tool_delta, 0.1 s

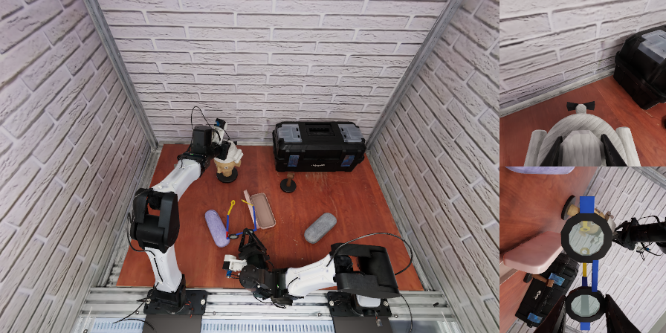R 10 757 305, -22 13 97, -50 -87 1, 37. L -94 675 661, 36 47 81, 91 0 -41, 36. Camera 900, 1 78 62, 100 -2 0

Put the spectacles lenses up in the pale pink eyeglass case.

R500500500500500500486 L493498505500500500486
